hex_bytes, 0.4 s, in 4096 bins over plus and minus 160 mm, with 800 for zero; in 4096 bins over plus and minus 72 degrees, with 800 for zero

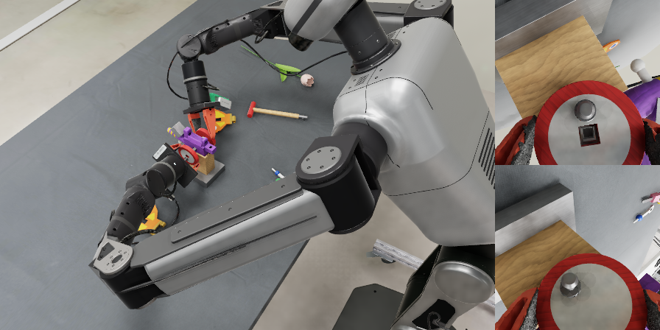R -115 877 902, 19 70 -69, 60 -64 -48, 59. L -153 883 837, 26 46 85, -71 -50 49, 60. Camera 983, 0 74 67, 100 0 0

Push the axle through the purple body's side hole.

800800800800800800CE57DE7FF830800800800CE9
